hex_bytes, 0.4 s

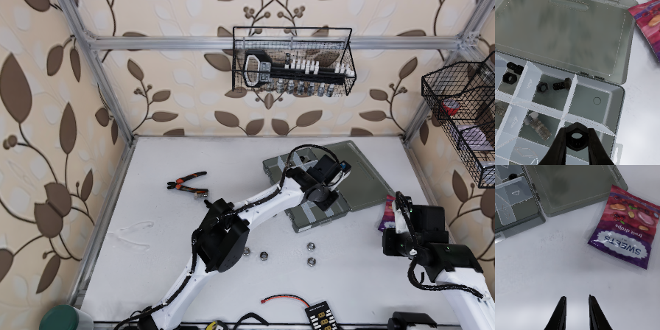R 384 755 353, 4 82 57, 100 0 -7, 20. L 240 782 509, 47 80 37, 60 2 -80, 20. Camera 881, -1 78 63, 100 1 0

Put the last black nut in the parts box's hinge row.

800800800800800800C957FB8628D07EE80680FFFF
